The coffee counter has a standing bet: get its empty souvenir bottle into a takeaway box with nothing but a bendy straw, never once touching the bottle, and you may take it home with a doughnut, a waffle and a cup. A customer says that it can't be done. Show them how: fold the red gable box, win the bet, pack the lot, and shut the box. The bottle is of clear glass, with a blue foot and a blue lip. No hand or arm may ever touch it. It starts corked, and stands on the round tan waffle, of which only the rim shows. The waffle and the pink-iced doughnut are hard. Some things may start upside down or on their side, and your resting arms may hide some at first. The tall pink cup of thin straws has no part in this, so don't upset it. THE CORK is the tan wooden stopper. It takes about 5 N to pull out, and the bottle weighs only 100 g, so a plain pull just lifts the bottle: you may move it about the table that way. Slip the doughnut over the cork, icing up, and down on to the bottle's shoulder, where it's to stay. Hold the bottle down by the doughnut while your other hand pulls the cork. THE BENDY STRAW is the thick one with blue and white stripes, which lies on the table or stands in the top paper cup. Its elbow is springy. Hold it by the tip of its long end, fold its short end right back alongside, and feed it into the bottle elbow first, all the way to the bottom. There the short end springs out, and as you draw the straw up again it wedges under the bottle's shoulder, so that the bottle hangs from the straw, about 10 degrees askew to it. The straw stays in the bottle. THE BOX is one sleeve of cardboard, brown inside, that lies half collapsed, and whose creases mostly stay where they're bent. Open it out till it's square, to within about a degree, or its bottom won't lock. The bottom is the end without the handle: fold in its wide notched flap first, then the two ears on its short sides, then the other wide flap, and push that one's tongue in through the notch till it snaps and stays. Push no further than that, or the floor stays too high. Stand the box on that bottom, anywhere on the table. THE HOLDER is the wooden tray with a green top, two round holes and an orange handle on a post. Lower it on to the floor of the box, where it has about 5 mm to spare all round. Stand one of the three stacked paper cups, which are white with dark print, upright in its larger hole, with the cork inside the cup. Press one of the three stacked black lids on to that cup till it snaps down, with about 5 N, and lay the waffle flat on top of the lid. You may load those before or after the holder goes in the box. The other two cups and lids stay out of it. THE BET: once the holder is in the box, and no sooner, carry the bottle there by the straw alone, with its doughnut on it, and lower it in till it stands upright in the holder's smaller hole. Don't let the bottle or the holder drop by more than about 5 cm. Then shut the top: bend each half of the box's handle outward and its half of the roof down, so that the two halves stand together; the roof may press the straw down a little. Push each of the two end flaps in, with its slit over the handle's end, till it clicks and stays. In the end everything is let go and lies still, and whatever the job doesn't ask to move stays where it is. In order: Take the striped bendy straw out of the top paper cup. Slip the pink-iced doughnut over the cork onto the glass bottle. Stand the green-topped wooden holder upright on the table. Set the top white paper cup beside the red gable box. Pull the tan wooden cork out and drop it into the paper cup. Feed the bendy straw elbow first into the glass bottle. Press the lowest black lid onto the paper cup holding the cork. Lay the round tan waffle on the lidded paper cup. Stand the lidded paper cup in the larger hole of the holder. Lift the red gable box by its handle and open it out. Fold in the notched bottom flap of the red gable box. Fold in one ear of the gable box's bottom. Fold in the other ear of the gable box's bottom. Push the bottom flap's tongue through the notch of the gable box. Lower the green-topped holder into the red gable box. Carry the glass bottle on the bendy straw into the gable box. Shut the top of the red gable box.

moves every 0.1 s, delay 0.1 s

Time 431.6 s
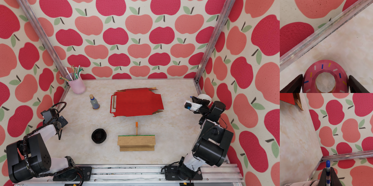C550 R583674384477518596531408524006 L356703357450573547568500573073

R495456498502503499500 L540465531496523498500
R488439497502503498500 L544458535498526498500
R484430497503502498500 L545455536498526498500
R484436497 L546456533498526498500
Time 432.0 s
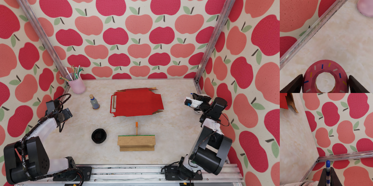C550 R580662384478516596530407522006 L367692368461573556582500557073

R485447496497502502500 L547459531497527498500
R486463494494503502500 L543467526496525499500
R485472492492503501500 L539474521496522499500
R485478490491502500500 L536477518496520499500
